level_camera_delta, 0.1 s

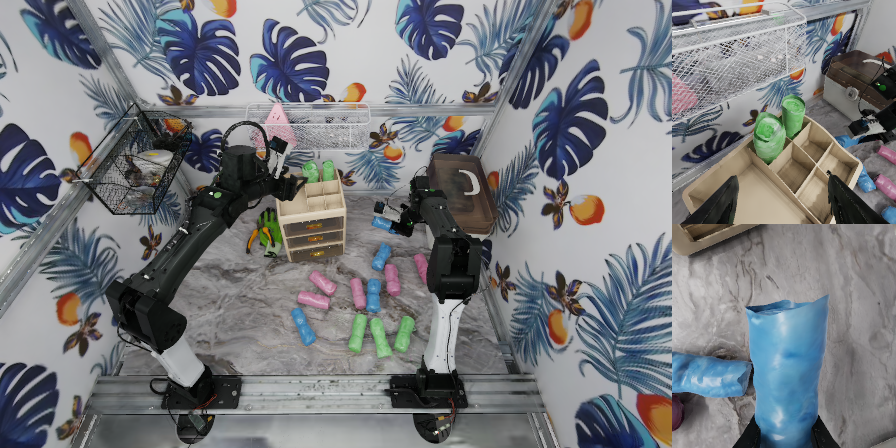R 199 791 612, -35 89 29, 33 -17 93, 26. L -116 518 585, 57 37 73, 79 0 -62, 67. Camera 886, 0 78 62, 100 0 0

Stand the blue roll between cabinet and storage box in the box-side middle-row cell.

R477453478510500524474 L512501477500500495501
